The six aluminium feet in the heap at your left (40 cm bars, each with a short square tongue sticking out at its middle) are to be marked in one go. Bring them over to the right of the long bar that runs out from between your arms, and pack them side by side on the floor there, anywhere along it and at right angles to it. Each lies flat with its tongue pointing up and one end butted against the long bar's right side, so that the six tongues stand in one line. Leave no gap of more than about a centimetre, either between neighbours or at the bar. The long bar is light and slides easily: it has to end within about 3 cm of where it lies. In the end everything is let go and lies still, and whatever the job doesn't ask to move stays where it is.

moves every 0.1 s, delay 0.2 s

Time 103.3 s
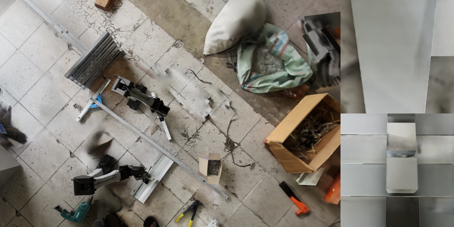C587 R451840150552576462441500419017 L472848277501600501405501469062

R499499500 L500500501500499500460
R499498500 L500499501500500500460
R499497500500501501514 L500500500500500500460
R499496500500501501513 L500500500500500500475
R499495500500501501512 L500499500500500500476
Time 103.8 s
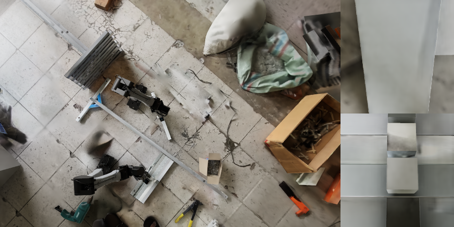C587 R451840150552577462441500419018 L473848277501600501405501469025

R497496500 L500499500500500500476
R496494500
R496491500
R498484500500501500530 L500489500
R499477500500501499530 L500479500
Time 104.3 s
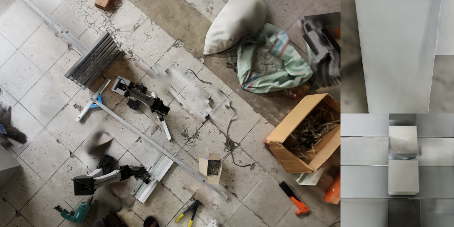C587 R451839150550578462441499419029 L473848277501600501405501469025

R499468500500500498517 L500465500
R498462501 L503454499
R497460503500496499500 L502454496499499500490
R497460506500492500500 L498459495499499502490
R498464512499484501500 L493468482498498508490
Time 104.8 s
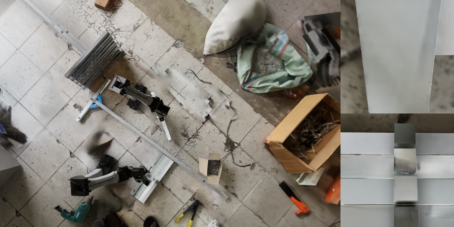C587 R453828150553576462441500419059 L474836277503600500405503469025

R500466519500476502500 L492472468496496512490
R503468524500469501500 L491474445493493517490
R506468528500464500500 L490474430491490520490
R508467532500461499500 L488474420489487523490
R510467535500458499500 L487473417487485525490
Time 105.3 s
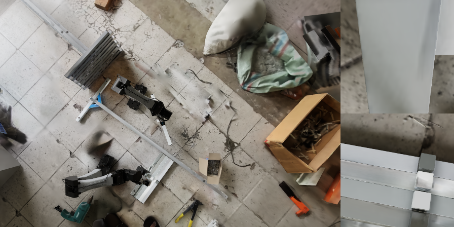C587 R455815155562575476464499407059 L474826264490599498406490469025

R510465537501457498500 L485472416487484526490
R509465538501456497500 L483471415487484527490
R507467539502456498500 L482469414486485527490
R506471540502456499500 L482468414486485528490
R504476538503458500500 L482469418486486527490
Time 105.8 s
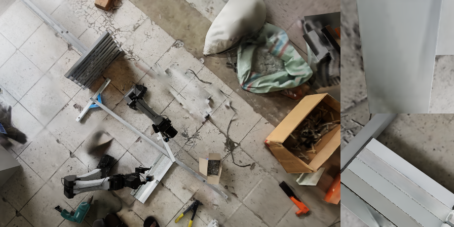C587 R462802164568573506511498401059 L473819232466592482416462461025

R501478536503460500500 L483469421486487527490
R496483531504467501500 L484473436488489524490
R494486527504473501500 L486475447490491520490
R491492521504482501500 L488481467493494515490
R490496515504488501500 L490484480495496510490
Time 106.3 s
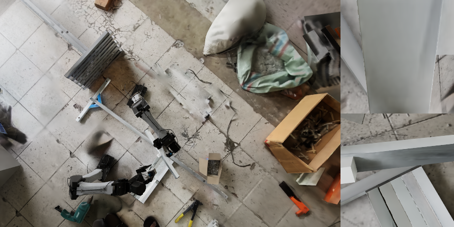C587 R467793172561572533550497413059 L470812205449578465434438458025

R490498511504493502500 L492488488496498507490
R492497508504495501500 L493490491496498506490
R494497507503497501500 L494491491496499505490
R495496507503497501500 L494491491496499504490
R495496506503498501500 L496493492497500503490
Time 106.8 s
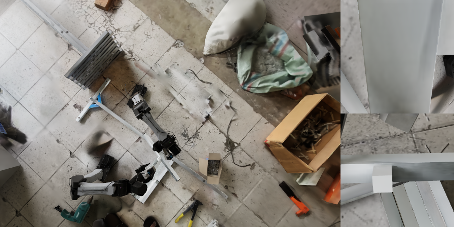C587 R465793174557572539557499418059 L468810202445574461440433457025

R497496505 L497494494497500502490
R498497503 L499496496
R499498502
R500498500
R500498500 L501502500
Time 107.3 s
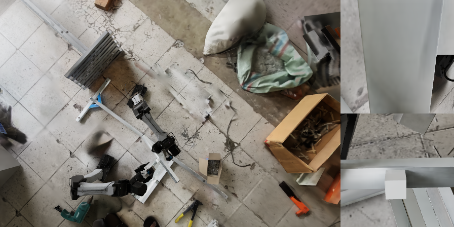C587 R464793176556572541559501419059 L467808200443571459442430459025

R500498499 L501502500
R500498500 L501502501
R500498499 L501502501
R500498500 L501502501
R500498499 L500502501
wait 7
